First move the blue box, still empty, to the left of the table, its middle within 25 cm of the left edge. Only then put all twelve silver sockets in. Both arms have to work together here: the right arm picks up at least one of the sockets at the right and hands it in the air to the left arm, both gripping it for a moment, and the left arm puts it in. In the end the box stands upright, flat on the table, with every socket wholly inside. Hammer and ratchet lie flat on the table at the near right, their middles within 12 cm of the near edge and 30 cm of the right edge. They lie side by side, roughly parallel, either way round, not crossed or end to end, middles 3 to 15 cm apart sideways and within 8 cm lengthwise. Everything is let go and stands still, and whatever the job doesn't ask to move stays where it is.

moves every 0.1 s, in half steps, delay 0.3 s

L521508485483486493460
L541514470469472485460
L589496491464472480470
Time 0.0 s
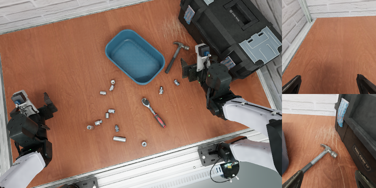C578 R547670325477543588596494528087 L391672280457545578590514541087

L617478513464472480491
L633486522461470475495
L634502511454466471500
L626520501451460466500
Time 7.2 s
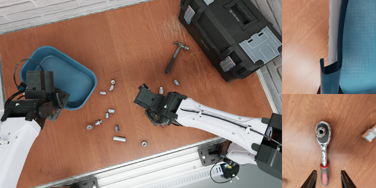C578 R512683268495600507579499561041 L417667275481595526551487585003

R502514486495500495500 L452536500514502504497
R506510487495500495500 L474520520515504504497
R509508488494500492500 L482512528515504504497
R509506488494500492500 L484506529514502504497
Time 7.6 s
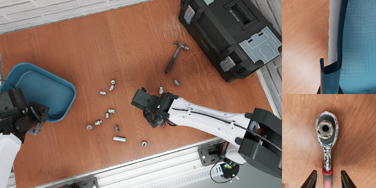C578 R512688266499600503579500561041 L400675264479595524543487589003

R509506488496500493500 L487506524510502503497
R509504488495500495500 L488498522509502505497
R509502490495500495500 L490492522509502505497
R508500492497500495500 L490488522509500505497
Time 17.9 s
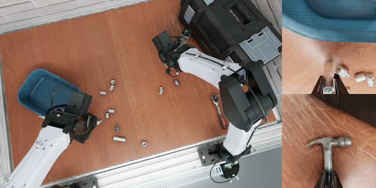C578 R536688334527583549589498455012 L445681253500600499547501588014

R503486488493498496490 L488460491492512500490
R506472477488496492490 L477420477485522502490
R495418482497490497490 L457384513492540500490
R485368488507482506490 L437364543501552498490
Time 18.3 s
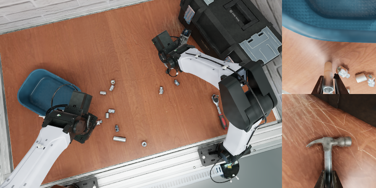C578 R536688334527583549589498455012 L445681252500600498548502588014

R512374449511472507490 L407390568503564497490
R535390416514464510490 L388428577498572499490
R565434375507456504490 L377478572487580501490
R573470362500452500490 L376502574486586498490
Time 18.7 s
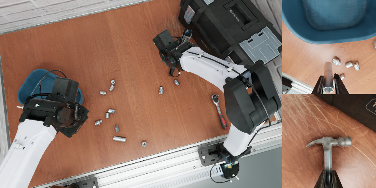C578 R538683330527585544590493458012 L439663260500600500560500580014

R569484367498446501490 L374504590494586498490
R566484373498440506490 L371502608504584501490
R554482378502432515490 L376532613510574503490
R542484375501422519490 L381562609509564505490
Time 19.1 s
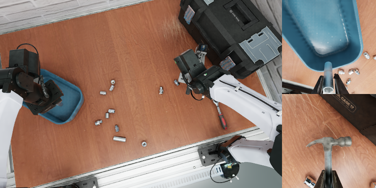C578 R552676303517587545598491480012 L416658277500600497584501555014

R551480402509424519490 L415596570502548501490
R566474425518428519490 L440612546500536500490
R620468464525444499490 L469588523501522498490
R654462490532450480490 L481564516502514499490
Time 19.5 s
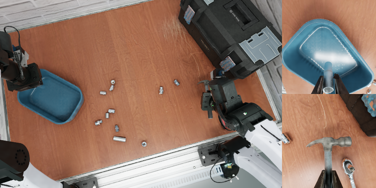C578 R564675284500588547600498503012 L399664293499600500595501532014

R625504505525452484490 L490538514504508499490
R602534520523456490490 L493524511506506500490
R552538539527456493490 L496518507504504499490
R502534554532454490490 L495516505
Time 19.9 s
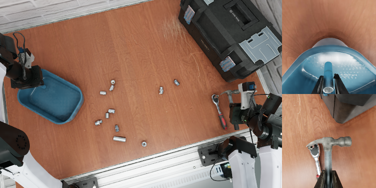C578 R590676273496588547600501507012 L393677295500600497598500521014

R485516556532466490490 L496512507
R492504554529478493490 L496512507
R491502541521486498490 L496510505
R488502528516490502490 L497508503
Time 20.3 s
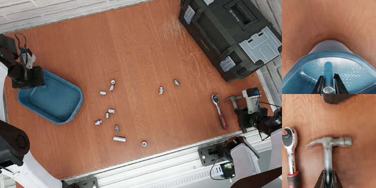C578 R596687273488589545598504518012 L393678296500600497598500520014

R487500519514492504490 L498506501
R488498513509494505490 L499504498
R489496509507494504490 L501504498
R492496508508496502490
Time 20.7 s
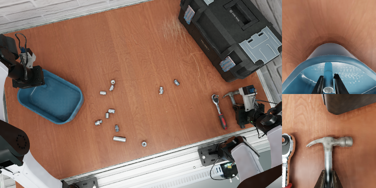C578 R596688277487585550597500524012 L393678297499600499598501519014

R490496508506496502490
R490496508506496502490
R490496506506496502490
R492496506505496504490
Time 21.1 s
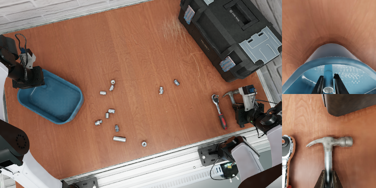C578 R596688277487585551597500525012 L392679296500600498598501519014

R495496505505498504490
R495496505
R495496505
R495498505
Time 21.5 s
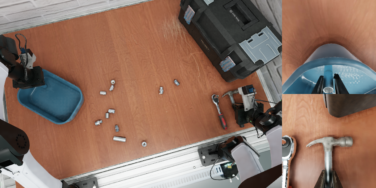C578 R595688278487585551597499526012 L393679296500600498598500519014

R497496503
R499496504
R501498502
hold
R504498501
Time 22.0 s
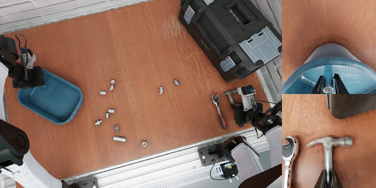C578 R594688278485584553596501527012 L393679296500600498598500519014

hold
hold
R504498501
R504498501
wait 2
R504498501499500498518 L499498502502500501514
R504498501499500498518 L499498502502500501514
R504476478486516498524 L517466490500512500512
